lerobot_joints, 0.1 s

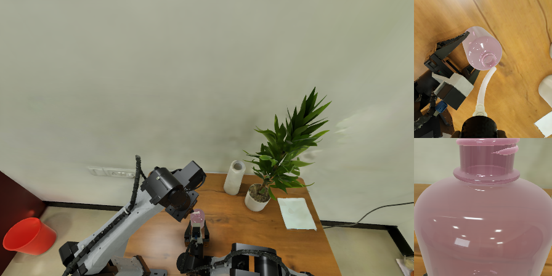R joints 84 136 64 45 80 25, 210 105 42, 100 5 -8, 6 -100 2, 63. L joints -43 81 96 -92 0 -101, 187 135 264, 16 -16 -97, 83 -52 22, 25. Camera -57 74 890, 69 1 -72, 5 -100 3
{"right_j1.pos": 83.7, "right_j2.pos": 136.0, "right_j3.pos": 63.9, "right_j4.pos": 45.3, "right_j5.pos": 79.8, "right_j6.pos": 25.3, "right_grip.pos": 67, "left_j1.pos": -43.3, "left_j2.pos": 81.3, "left_j3.pos": 95.7, "left_j4.pos": -91.6, "left_j5.pos": 0.3, "left_j6.pos": -100.5, "left_grip.pos": 27}

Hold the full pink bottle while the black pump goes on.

{"right_j1.pos": 83.6, "right_j2.pos": 135.9, "right_j3.pos": 63.9, "right_j4.pos": 45.6, "right_j5.pos": 80.3, "right_j6.pos": 24.8, "right_grip.pos": 66, "left_j1.pos": -43.6, "left_j2.pos": 81.4, "left_j3.pos": 96.4, "left_j4.pos": -92.2, "left_j5.pos": 1.2, "left_j6.pos": -100.8, "left_grip.pos": 0}
